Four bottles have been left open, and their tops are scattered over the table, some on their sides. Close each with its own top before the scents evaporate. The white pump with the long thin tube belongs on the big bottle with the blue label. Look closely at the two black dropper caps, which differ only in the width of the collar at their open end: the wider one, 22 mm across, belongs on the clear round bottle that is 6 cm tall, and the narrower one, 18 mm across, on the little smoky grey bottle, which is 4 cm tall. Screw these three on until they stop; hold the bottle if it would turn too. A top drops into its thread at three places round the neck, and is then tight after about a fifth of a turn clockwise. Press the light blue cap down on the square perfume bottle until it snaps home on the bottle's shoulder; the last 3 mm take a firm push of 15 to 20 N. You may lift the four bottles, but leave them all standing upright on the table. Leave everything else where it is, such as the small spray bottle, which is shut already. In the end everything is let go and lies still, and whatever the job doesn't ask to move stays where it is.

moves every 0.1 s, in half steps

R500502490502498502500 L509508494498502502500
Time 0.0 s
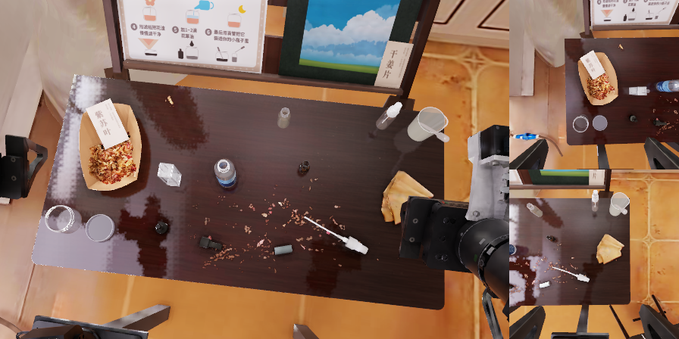C575 R561617270507590543599498488092 L427616289507589545599498488092

R502502477503496506500 L518516487495506505500
R509506456505496507500 L543530481491514506500
R516502439509496507500 L559536476489520506500
R511500433511494504500 L561534474489520506500
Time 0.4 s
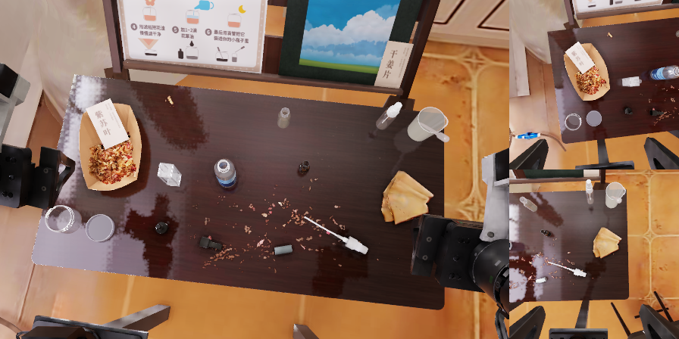C575 R566620264506590543599500485092 L435621286510592538597498477092

R509498434513492504500 L559530476493520507500
R507504434515490504500 L561530478493520507500
R509508434515490504500 L563532479495522507500
R502510441514488502500 L564536483493522507500
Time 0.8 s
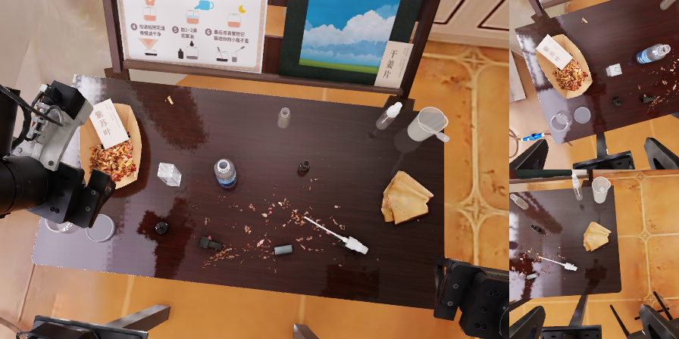C575 R572621253508587548598501482092 L447628282512595529593500462092

R496508454516486501500 L562542486491520508500
R492512461516484501500 L563546488489520508500
R486508474512486502500 L544538495491512508500
R482508489512486500500 L546540494491514508460
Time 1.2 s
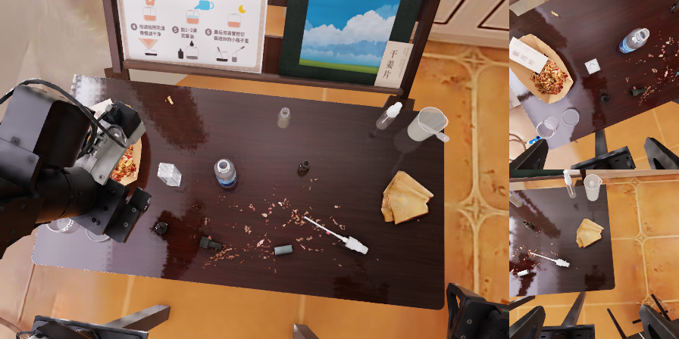C575 R575623246510584553598500482092 L457634279513597522587500450083

R482508499512486498500 L553540489491518510460
R488510502512490498500 L564546483489522510473
R495504505512494496500 L568550483488524512493
R495500507512494496500 L566550483490522514500
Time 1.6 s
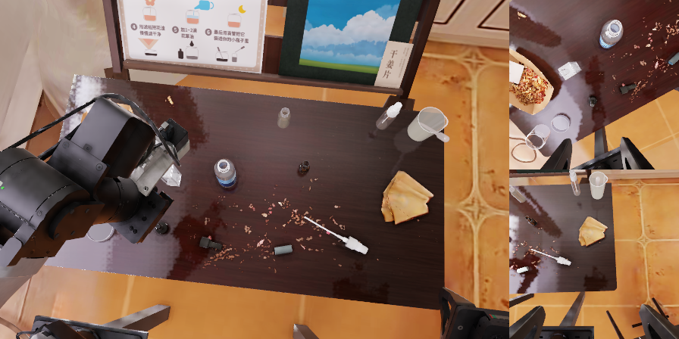C575 R574626245508584554599500486092 L468640276511598515578500438047

R493498507510494498500 L564550483490522514500
R495496505508496499500 L566546483492524513500
R494496503504498499500 L568544485492524513500
R494496501502500502500 L569538487494524511500
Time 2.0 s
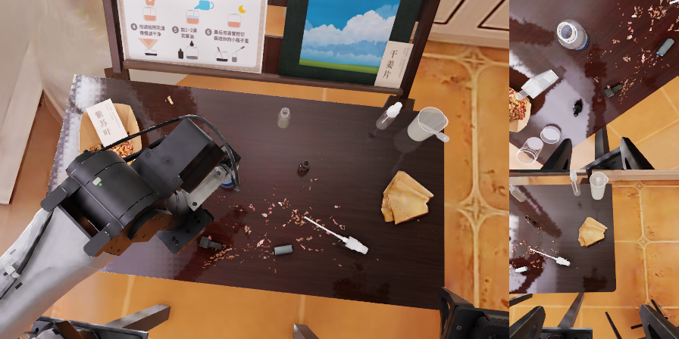C575 R574627245508584554599499487092 L479648272506600507568501426047

R494496501 L573536488496526511500
R494496501 L573530490498528511500
R494496501 L571530490498528511500
R494496501 L571534486496530513500
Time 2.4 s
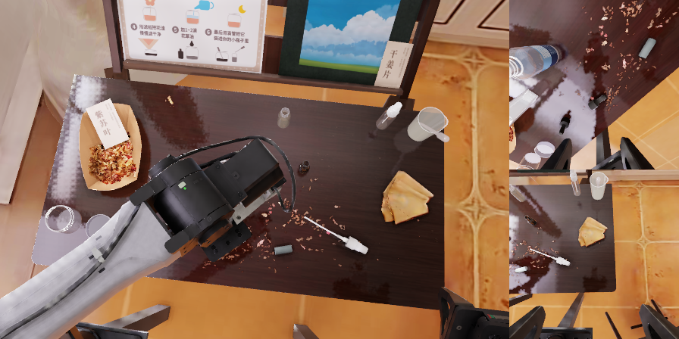C575 R574627245508584554599499487092 L491655269501600502556501417047

R494496501 L568538483494532515500
R494496501 L562536482495532517500
R494496501 L562536480495534517500
R496496501 L559536478495534519500
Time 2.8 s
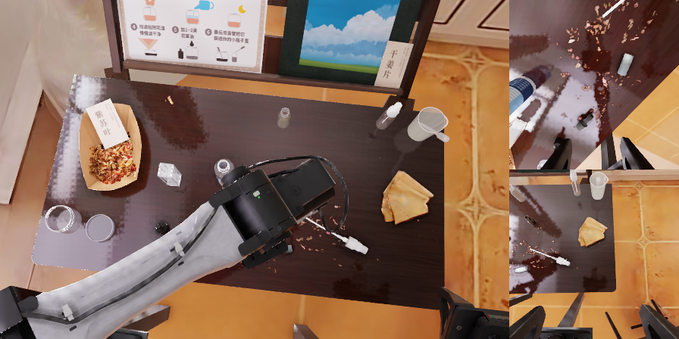C575 R574627245508584554599499487092 L504662266496600500542502409047

R496498501 L551534477495534521500
R496498501 L540536473494532523500
R496498501 L526534473492528526500
R496498501 L514528475492526526500
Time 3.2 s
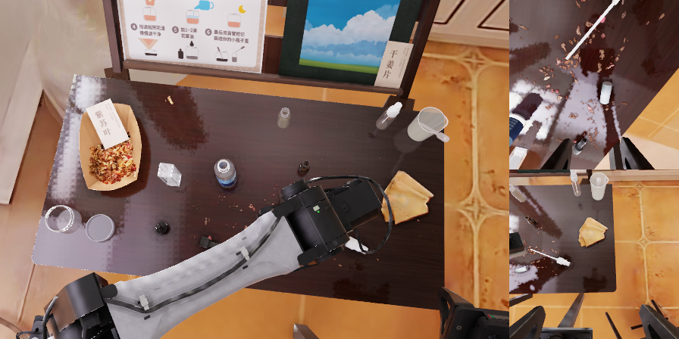C575 R574627245508583555599499487092 L516669264491600500527503404047

R496498501 L505522479494522525500
R496498501 L489512482496516523500
R496498501 L483512485495512521500
R496498501 L480514487495510519500
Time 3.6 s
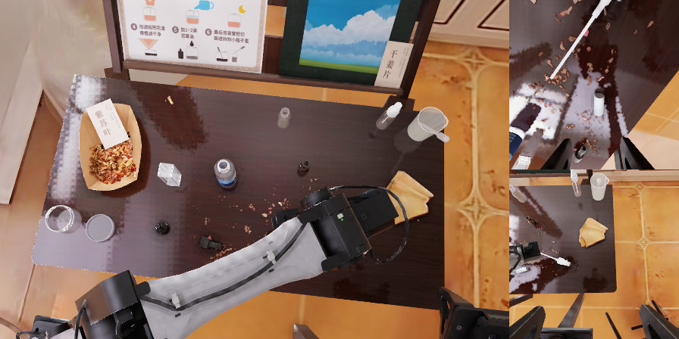C575 R574627245508583555599500487092 L519672262488599500521503402047

R496498499 L482518489495508519500
L482520487495508519500
L486518486497508517500
L484512488496508515500
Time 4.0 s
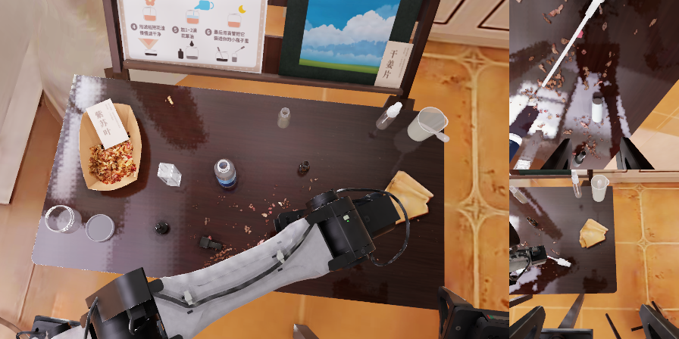C575 R574626246508583556599499487092 L520674262485599500518503402047

L486510490496504511500
L488514490493500507500
L488514490493498507500
L488514490493500507500
L487512492495500509500
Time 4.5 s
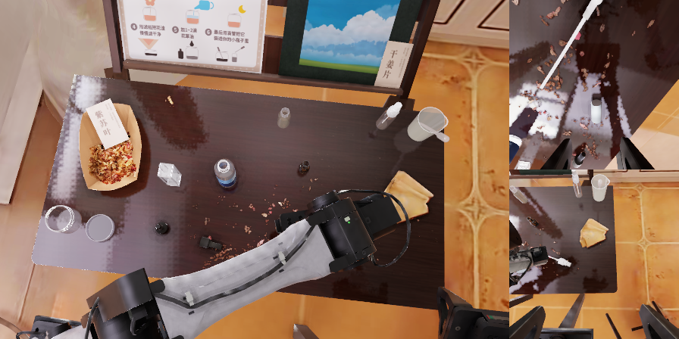C575 R574626245507583555599500487092 L520675262485599500518503402047

L485512492495500509500
L485512492493500509500
L485512492493500509500
L485512492493500509500
L486512490493500509500
L486512490493500509500
L486512490495500509500
L486508490495500507500
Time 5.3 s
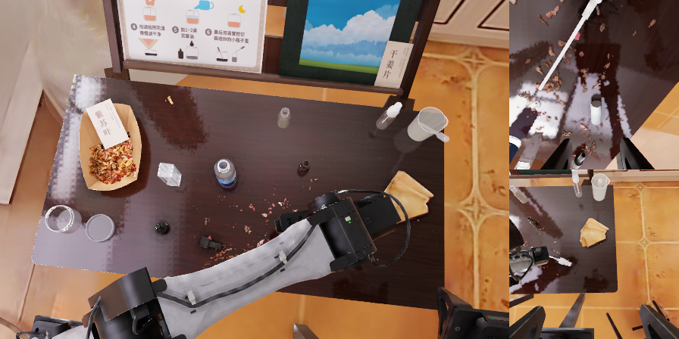C575 R574626245507583555599500487092 L520675262485599500518503402047

L486508490495500507500
L487508492495500507500
L487508492495500507500
L487508492495500507500
L487508492495500507500
L487508492495500507500
L487508492495500507500
L487508492495500507500
L489506492495500507500
L489504494497500507500
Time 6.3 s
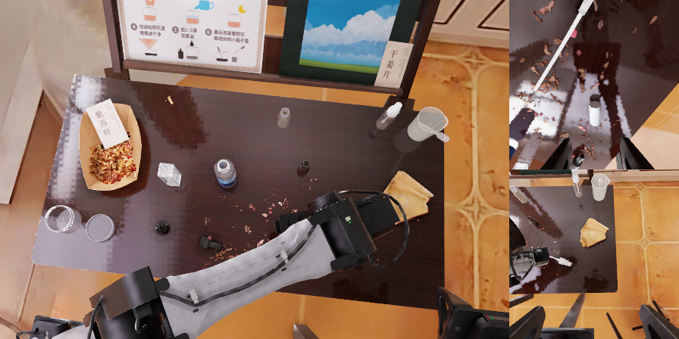C575 R574626245507583555599500487092 L520676261484599499518502402047

L491500493
L491498495
L489498496
L489498496
L489498496
L489498496
L489498496
L489498496
L489498496
L485508494497500507500
L478520491495502509500
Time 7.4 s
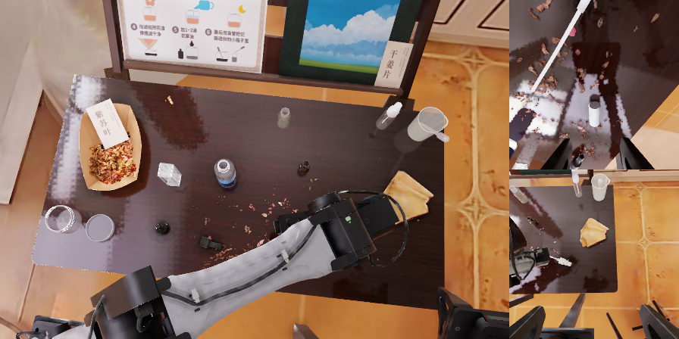C575 R574626245507583555599500487092 L519677261482598498518501402047

L486534498497502505500
L499538508500504498500
L515538516504504489500
L521526515504502489500
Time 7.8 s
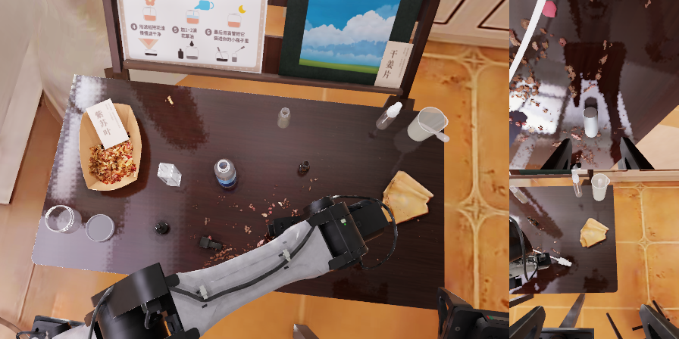C575 R574626245507583555599500487092 L516683260479598497516500401047

L518522513505502491500
L516518514503502491500
L512522512503502493500
L508524509
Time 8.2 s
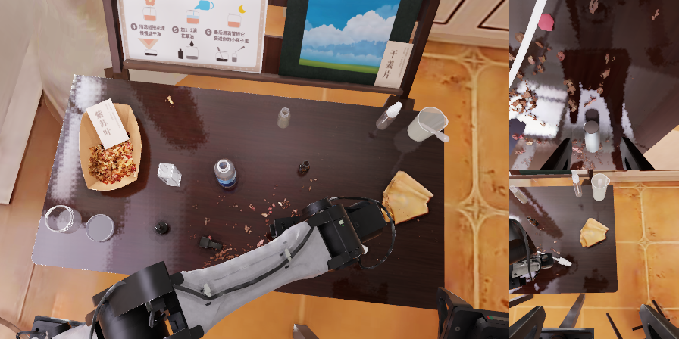C575 R574626245507583555599500487092 L517686260481598498516501401047

L508522509
L508516509
L507506507502500498500
L504500501
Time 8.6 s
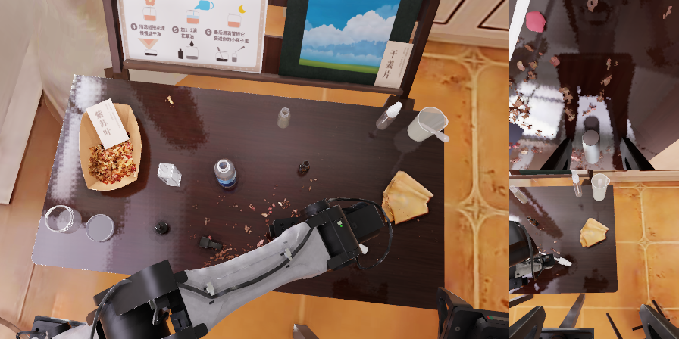C575 R574626245507583555599500487092 L517688260481598498515501401047

L504500501
L504500501
L503500504
L503500504
L505500503
L504500501
L504500501
L503500504
L503500504
L503500504
L504500501
L504500501
L504500501
L503500504500500500494
L503500504500500500494
L503500504500500500488
L503500504500500500488
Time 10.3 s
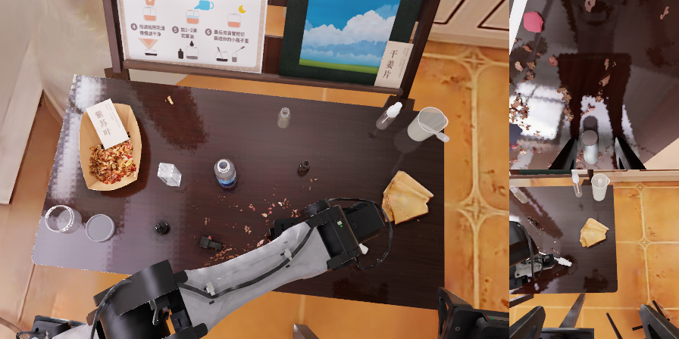C575 R574626245507583555599500487092 L517688260482598497516500401035

L503500504502500500488
L503500504502500500488
L503498506502500500488
L503500506502500500488
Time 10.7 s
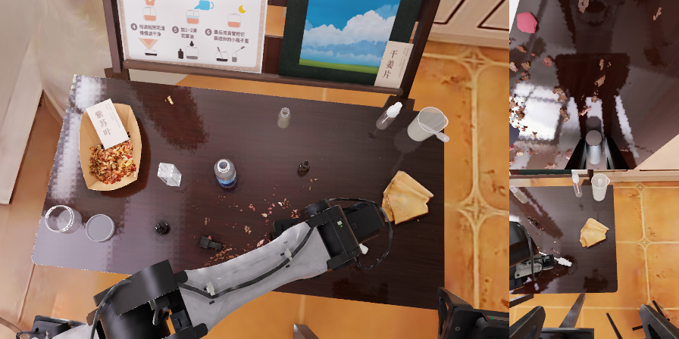C575 R574626245507583555599500487092 L517688259482598496516499401017

L503500508504500499490
L503500508504500499492
L503500508504500499492
L503500508504500499495
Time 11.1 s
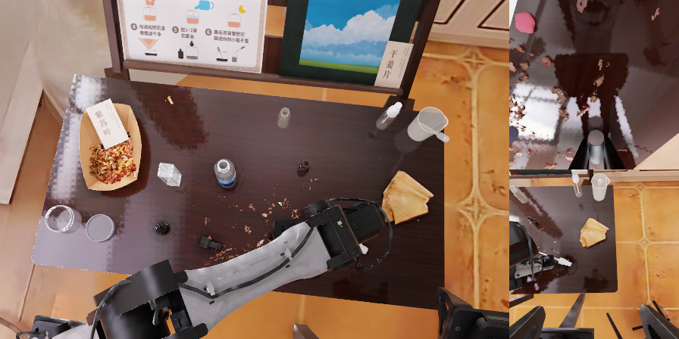C575 R574626245507583555599500487092 L517688259482598495516498401014

L503500508504500499504
L501486508
L501472508
L497448509503494493500
L491426508500486486500
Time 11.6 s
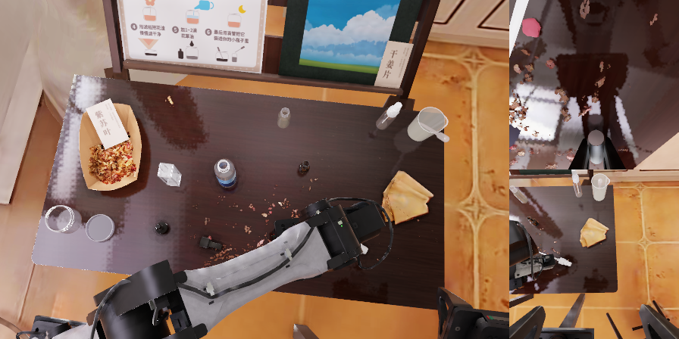C575 R574626245507583555599500487092 L518687260483598496516499401014

L473418510500478476500
L460412515502472465500
L458416515505468455500
L473428519510468448500
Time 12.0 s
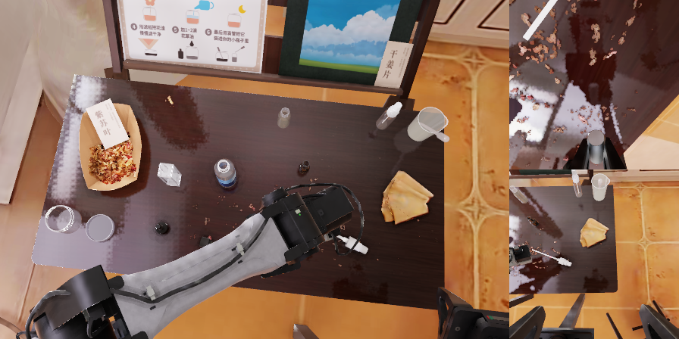C575 R574626245507583555599500487092 L508679262493600495528497404014

L483438521511468443500
L487442522513470443500
L490440526517470441500
L491436530519470440500
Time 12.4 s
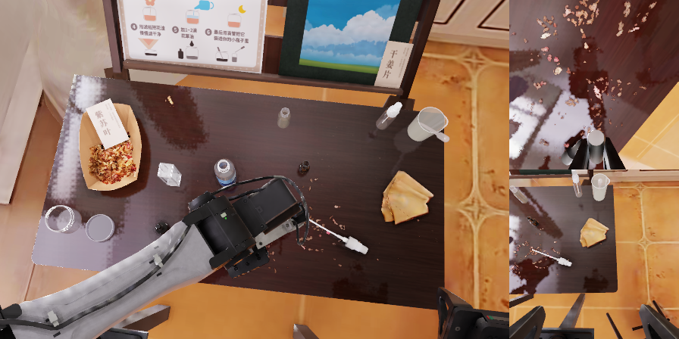C575 R574626245507583555599500487092 L499675263512599500542494410014

L491434532522472438500
L491432534522474438500
L489432534524476439500
L490428536529476441500
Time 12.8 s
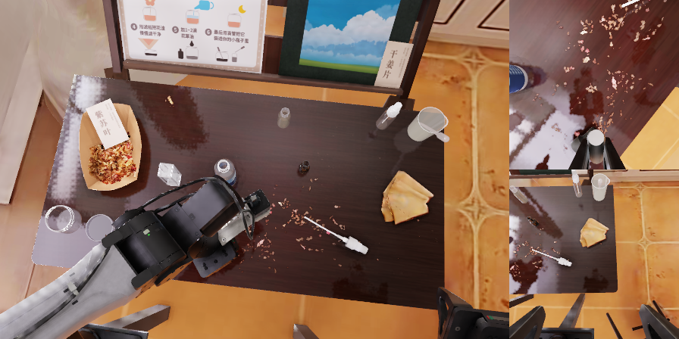C575 R574626245507583555599500487092 L491670266532594511554491416014

L490426536531478440500
L486424537533478442500
L484422537537480441500
L482422537539482443500
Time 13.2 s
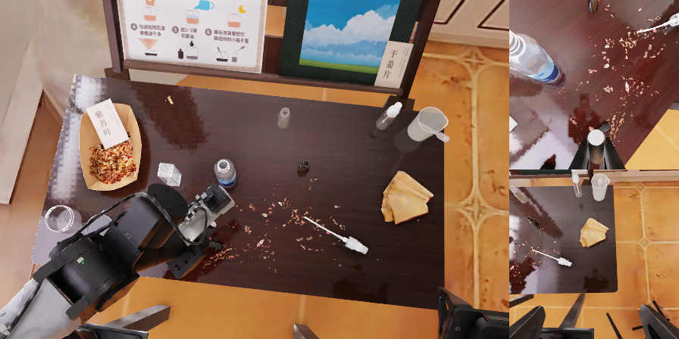C575 R574626245507583555599500487092 L484666269548584527562490422014

L480418538542484444500
L478414540546484446500
L476412540548486447500
L474410539552488449500
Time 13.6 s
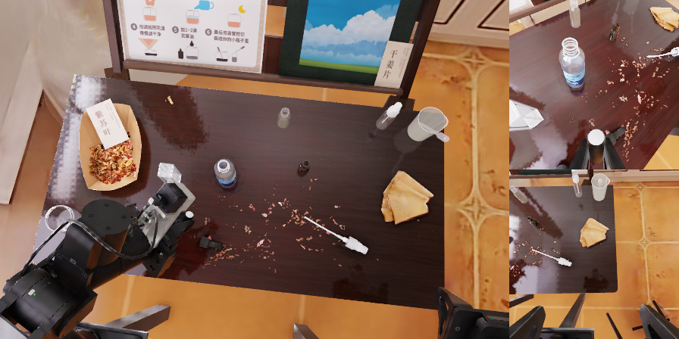C575 R574626245507583555599500487092 L475662273558568545569489429014

L470406539557492454500
L470404537562494459500
L467398536567496465500
L465398532570498468500
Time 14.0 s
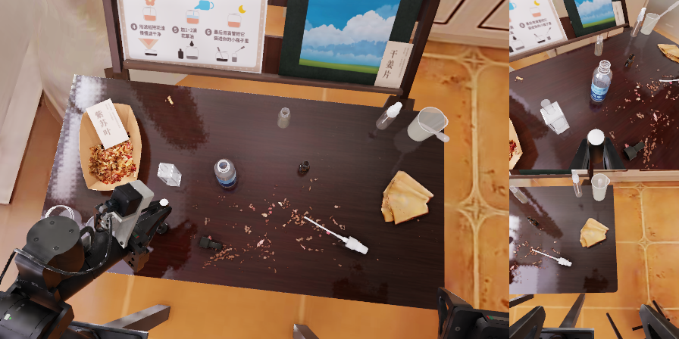C575 R574626245507583555599500487092 L467657278561549563575491435014

L460396531572498472500
L460394527573500476500
L480404515562506484500
L487406510559508488500
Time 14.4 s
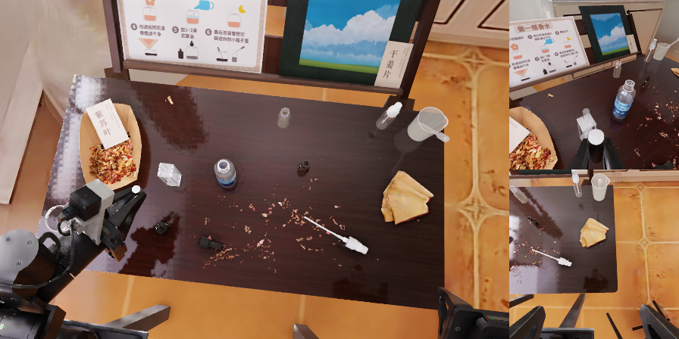C575 R574626245507583555599500487092 L458652283559530575579496439014

L487412508557506491500
L487432504545506493500
L492448499536504494500
L505458493526508496500
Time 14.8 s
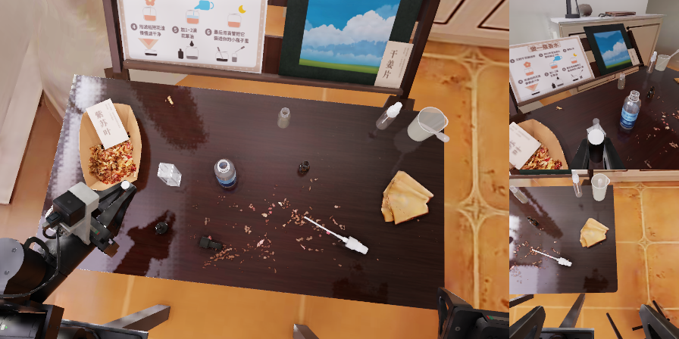C575 R574626245507583555599500487092 L455649284559520578580500439014

L509470492518508497500
L507472493516506497500
L505476495514504498500
L503482495510504498500
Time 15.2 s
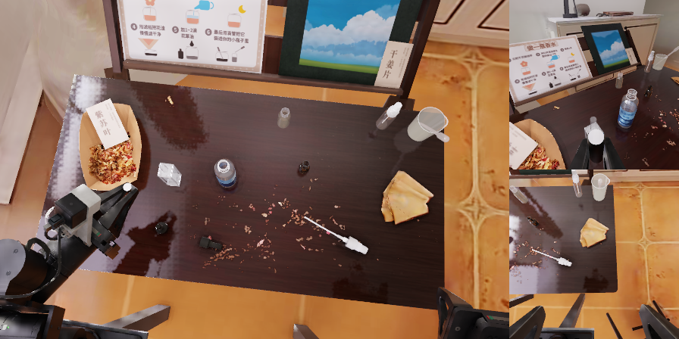C575 R574626245507583555599500487092 L456650283560520577579500438014

L503484495510504498500
L503484495510504498500
L502486498508502499500
L498488500506498497500
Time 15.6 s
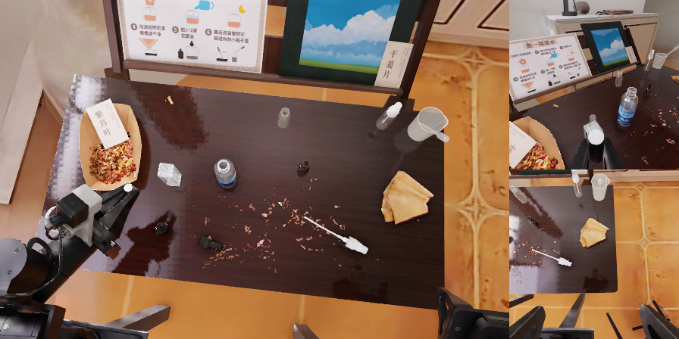C575 R574626245507583555599500487092 L456651283560521577579499438014

L498484500508498497500
L498484500508498499500
L500482500508500499500
L500482500508500499500
L500482500508500499500
L500480500510498498500
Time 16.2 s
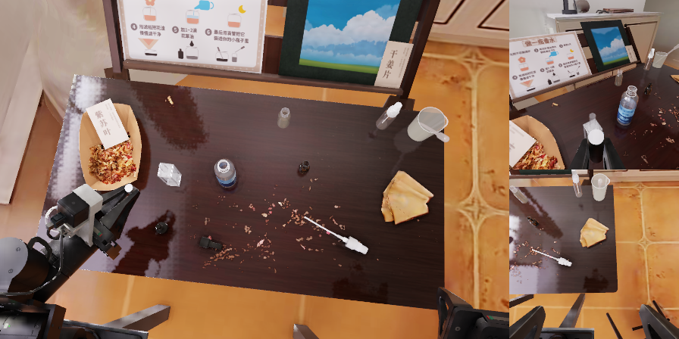C575 R574626245507583555599500487092 L456652283560522577579499438014

L498480500510498498500
L498480500510500498500
L498480500510500498500
L500480500510500498500
L498478500510498498500
L498478500510498498500
L500478500510498498500
L503478508510498496500
L505478515510496496500
L515474530513496496500
L524460545521496494500
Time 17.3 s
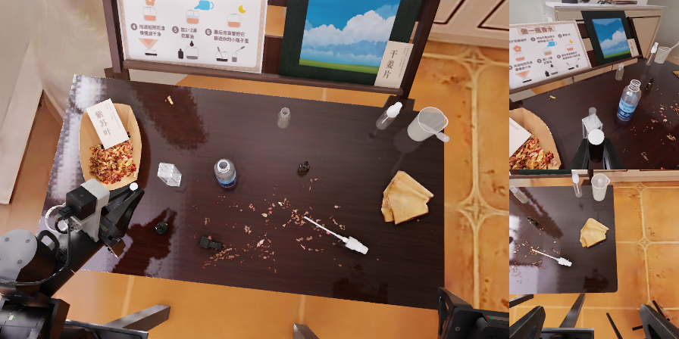C575 R574626245507583555599500487092 L457657285560527575579495439014

L527446552527496493500
L523432553533494492500
L519416552537494490500
L513402544541496489500
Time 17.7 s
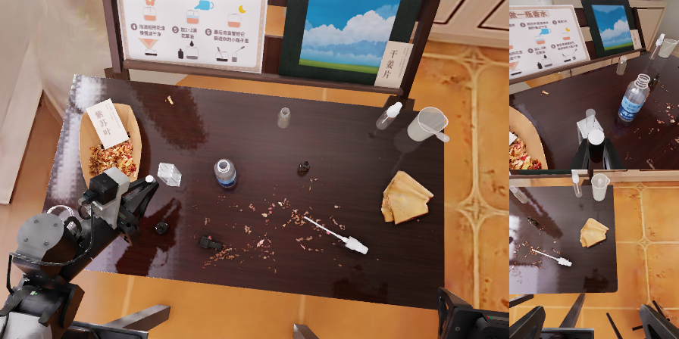C575 R574626245507583555599500487092 L461662289559531574579493440014

L511404543539496490500
L514412536537498490500
L516420534533498491500
L516424534531498491500
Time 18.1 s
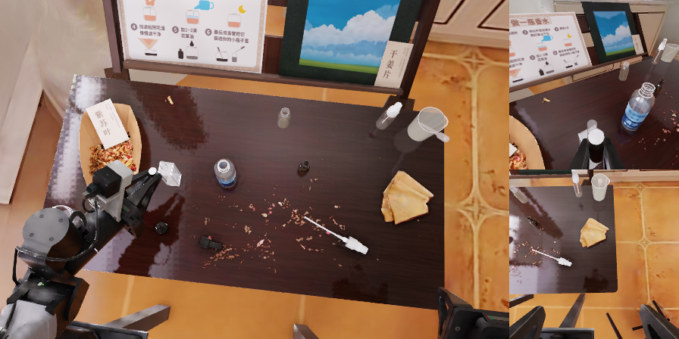C575 R574626245507583555599500487092 L462661292559528576580494440014

L511420531533498491500
L510424523531500491500
L511428516529504491500
L510432513527504493500
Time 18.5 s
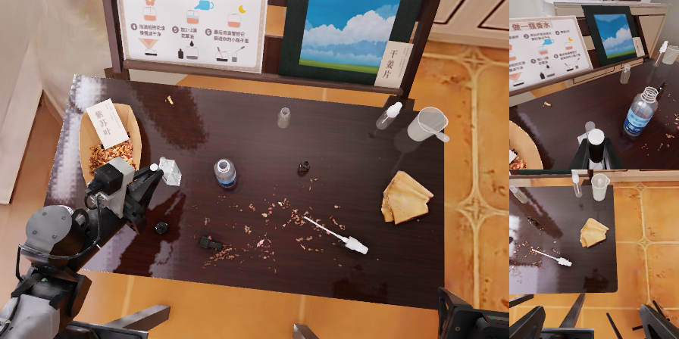C575 R574626245507583555599500487092 L463661294559527576580495440014

L510436513527504493500
L508434513527502493500
L508434513527502493500
L508434511525502494500
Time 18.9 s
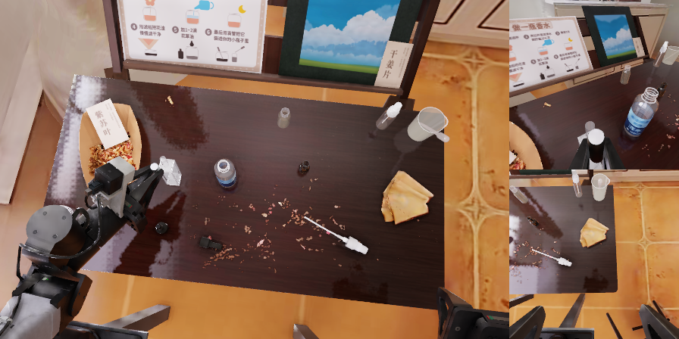C575 R574626245507583555599500487092 L463661294559526576580495440014

L508434511525502494500
L508436511525502494500
L508436511525502494500
L508436511525502494500
L508436511525502494500
L508436511525502494500
L508440509523502494500
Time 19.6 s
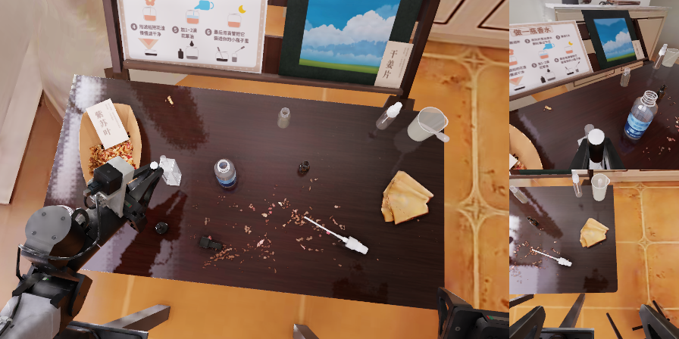C575 R574626245507583555599500487092 L463659294559524577580497440014

L506446509521502494500
L503458506515502495500
L503470504510502496500
L502476502508502497500
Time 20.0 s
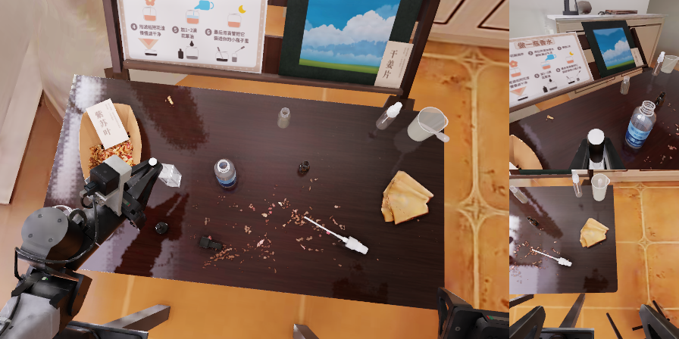C575 R574626245507583555599500487092 L464655295560519578579499439014

L502476502508502497500
L502480502508502497500
L502480502508502497500
L502480502508502497500
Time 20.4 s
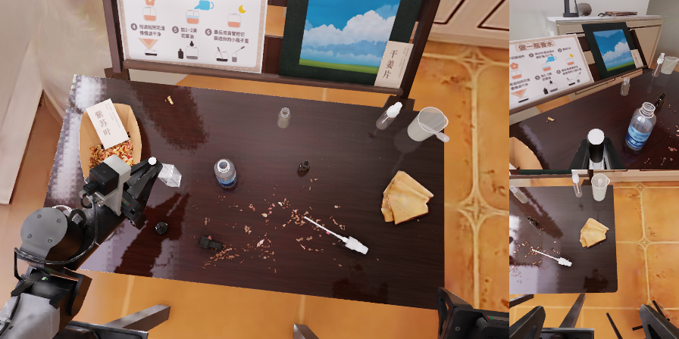C575 R574626245507583555599500487092 L464655295560518578579499439014

L502482502506502497500
L502484502
L502484502
L502484502
L502484502
L502484500
L502484502
L502486500
L502486500
L502488500
L502486500
L502486500
L502486500
L502486500
L502486500
L502488500
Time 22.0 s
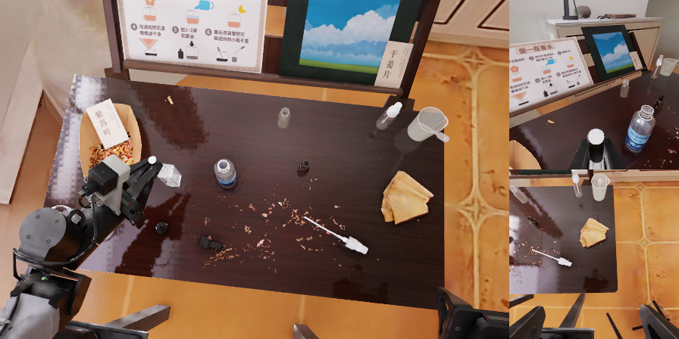C575 R574626245507583555599500487092 L464653295560517578579500439014

L500492500
L500496500
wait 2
L500498500
L500500500
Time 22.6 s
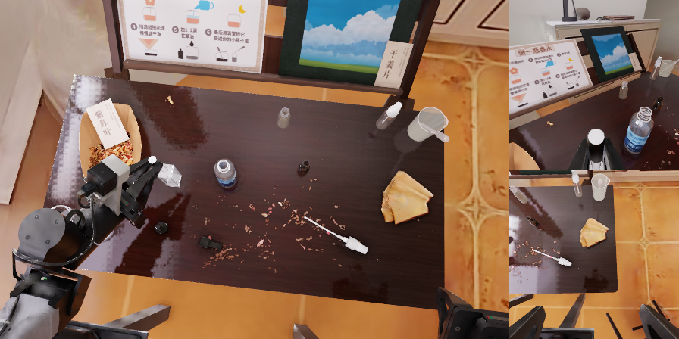C575 R574626245507583555599500487092 L464653295561516578579499438014

L498504502
L496510503
L496516503
L496524501
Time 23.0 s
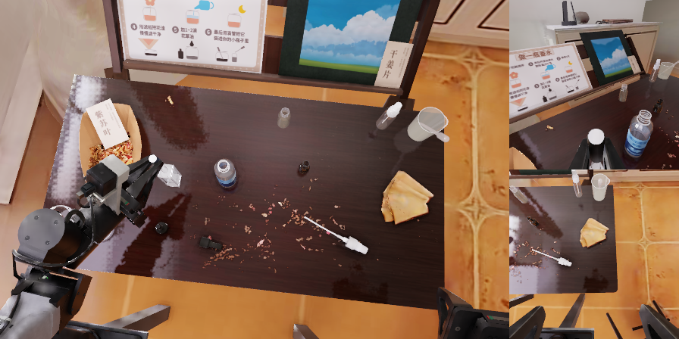C575 R574626245507583555599500487092 L465652296562514577578500438014

L496526499
L494528499
L493532497
L493536495494500501500
